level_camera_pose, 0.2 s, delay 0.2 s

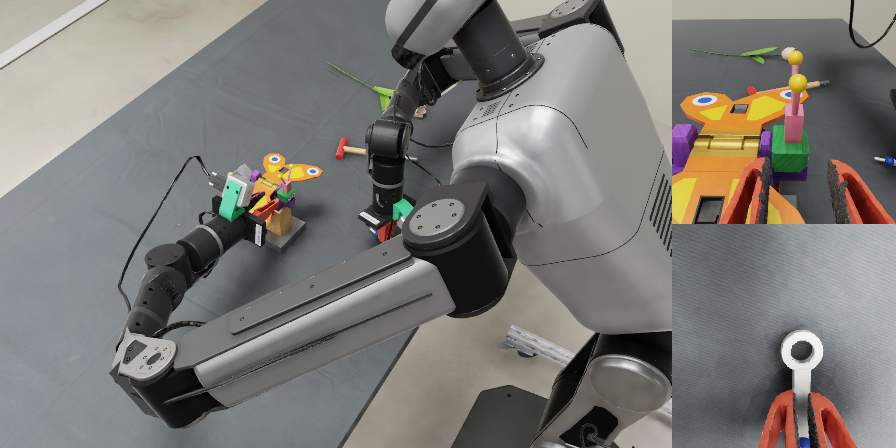R 92 966 847, 1 99 -14, -72 -9 -68, 6. L -125 822 802, 56 19 81, 82 1 -57, 25. Camera 983, 0 74 67, 100 0 0
R523742462501599486428491432006 L469706451556519581582501443025

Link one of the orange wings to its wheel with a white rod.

R523734462500599486428491431000 L469706451556519581582501443026
